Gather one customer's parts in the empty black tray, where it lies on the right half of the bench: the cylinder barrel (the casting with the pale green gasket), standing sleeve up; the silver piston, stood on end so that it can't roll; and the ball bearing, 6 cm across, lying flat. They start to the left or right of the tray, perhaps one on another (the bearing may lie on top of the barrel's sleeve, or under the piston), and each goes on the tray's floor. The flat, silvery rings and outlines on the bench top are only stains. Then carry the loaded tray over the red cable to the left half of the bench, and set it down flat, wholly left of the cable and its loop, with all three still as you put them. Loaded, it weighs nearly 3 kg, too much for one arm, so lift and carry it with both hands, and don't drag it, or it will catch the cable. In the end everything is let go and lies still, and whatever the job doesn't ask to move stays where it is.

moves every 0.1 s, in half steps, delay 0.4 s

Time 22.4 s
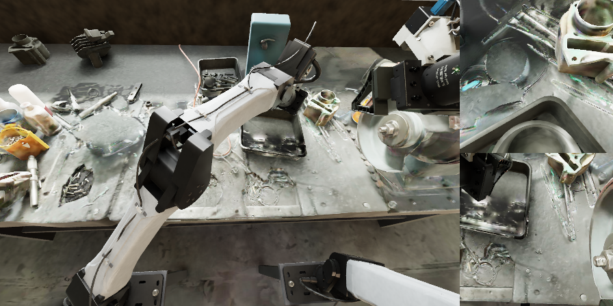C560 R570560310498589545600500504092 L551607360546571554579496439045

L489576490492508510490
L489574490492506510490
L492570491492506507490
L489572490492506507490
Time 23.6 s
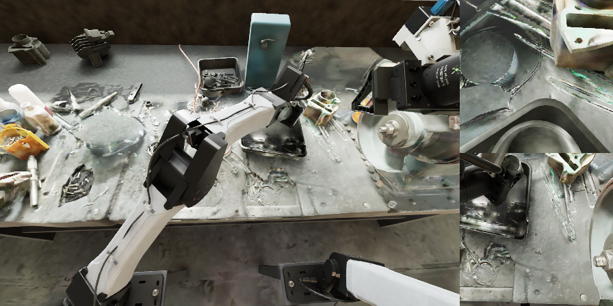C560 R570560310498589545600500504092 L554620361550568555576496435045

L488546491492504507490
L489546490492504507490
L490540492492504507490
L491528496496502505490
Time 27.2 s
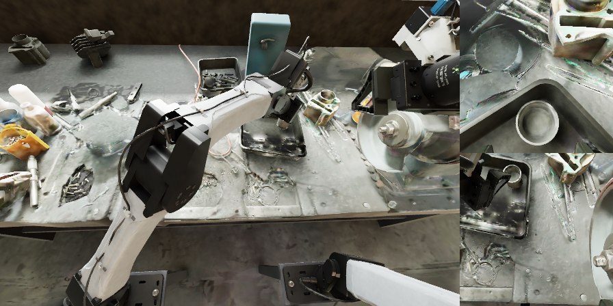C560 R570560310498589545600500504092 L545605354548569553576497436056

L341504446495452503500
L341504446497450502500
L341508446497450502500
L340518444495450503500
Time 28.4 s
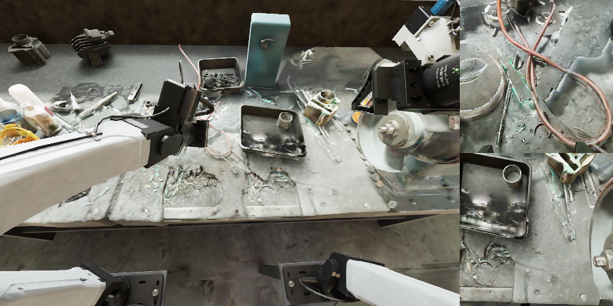C560 R570560310498589545600500504092 L470608329505575566600498496056

L430530458493492504500
L465526470494498501500
L487524475494502501500
L500522481494504501500
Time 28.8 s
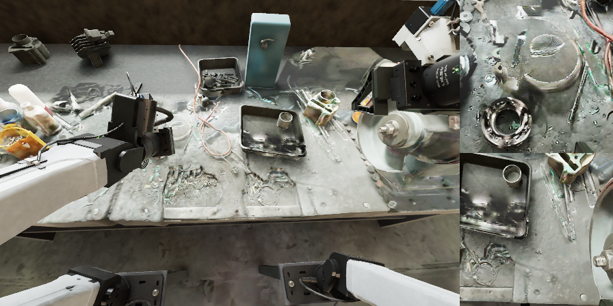C560 R570560310498589545600500504092 L448610323492575566599498515056

L500522481494504501500
L500522481494502501500
L499522482494502501500
L499516487
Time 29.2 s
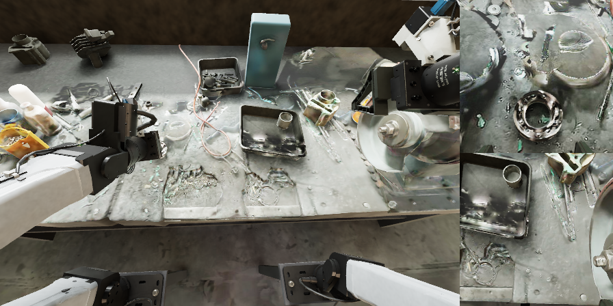C560 R570560310498589545600500504092 L444611321490575565599499516056

L499508491
L500504496
L501504497
hold
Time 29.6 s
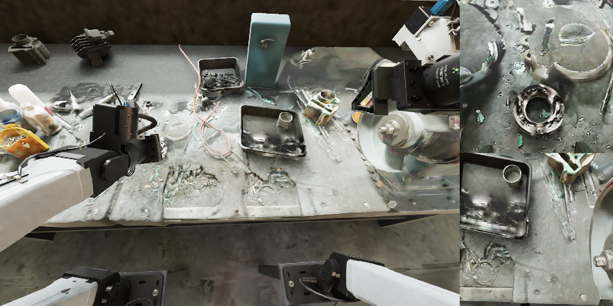C560 R570560310498589545600500504092 L444613320491576564599500515056

hold
hold
hold
L500522512500500500528
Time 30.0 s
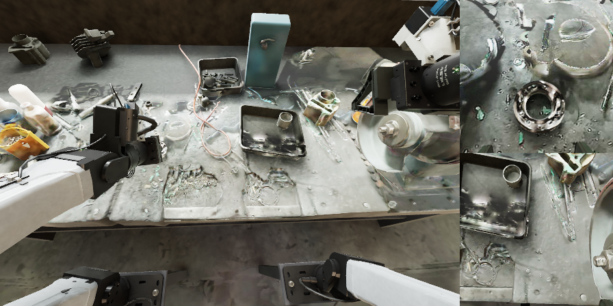C560 R570560310498589545600500504092 L444613319491576564599500515056

L498544524500500500528
L497566530496500500513
L495576522489500502500
L495564519491502501500
L498550515494502501500
L498542513
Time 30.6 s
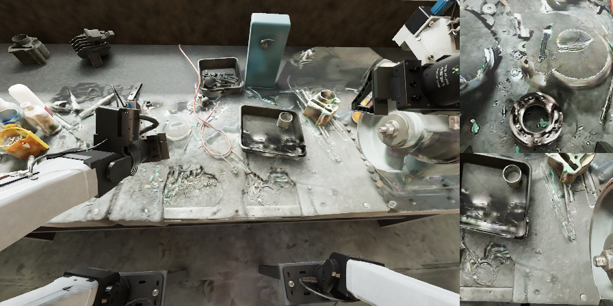C560 R570560310498589545600500504092 L444617324491574566599499515083

L499538510
L498536508
L495532508
L495528508
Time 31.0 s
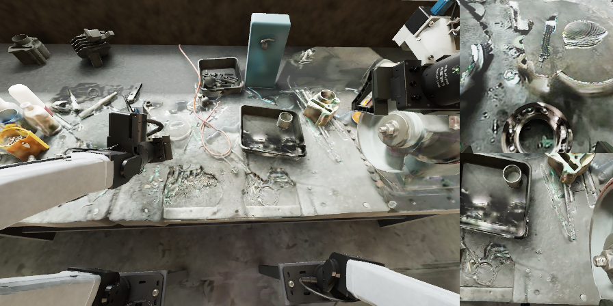C560 R570560310498589545600500504092 L444624327491575565599499514083

L498528508
L499528510
L498522508
L499516505
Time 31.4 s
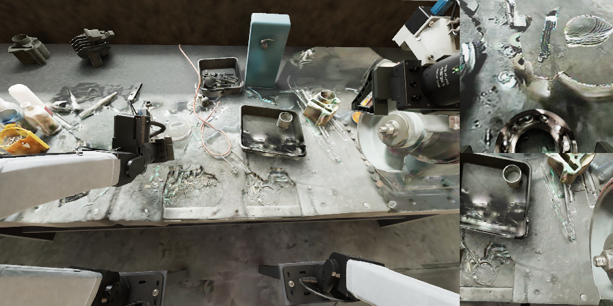C560 R570560310498589545600500504092 L444628328491576565599500514083

L497508507
L499508505
L499508505
L499508505
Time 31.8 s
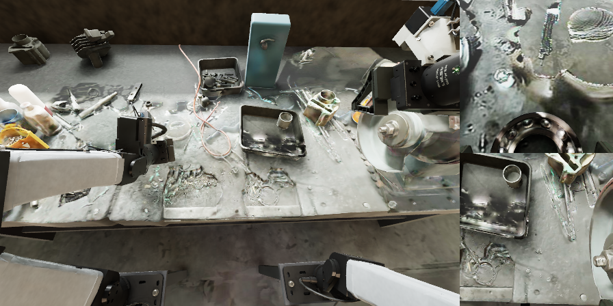C560 R570560310498589545600500504092 L444630329491576564599500514083

L500506507
L500500507
L500500507
L500500504
hold
